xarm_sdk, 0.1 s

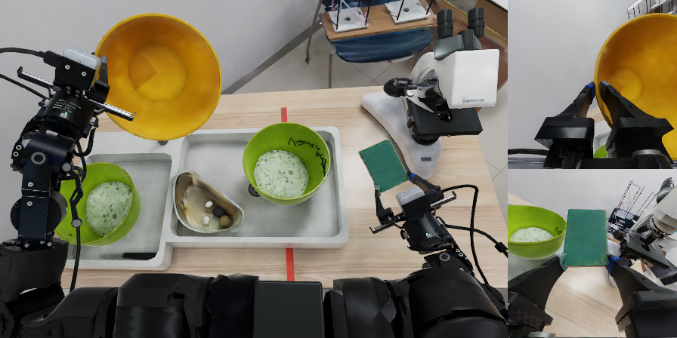R 279 -210 204, 94 28 -21, 34 -89 30, 55. L 389 313 474, 99 -10 -12, -15 -82 -55, 5. Camera -4 10 864, 43 9 -90, 2 -100 -9
right.set_servo_cartesian([279.3, -210.0, 204.3, 124.7, -68.6, 73.9])
right.set_gripper_position(459)
left.set_servo_cartesian([389.4, 312.5, 474.2, -101.9, -56.0, -85.9])
left.set_gripper_position(44)

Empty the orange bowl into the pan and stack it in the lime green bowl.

right.set_servo_cartesian([279.4, -209.9, 204.5, 124.6, -68.6, 74.1])
right.set_gripper_position(112)
left.set_servo_cartesian([384.5, 346.9, 469.1, -106.8, -59.7, -76.6])
left.set_gripper_position(0)
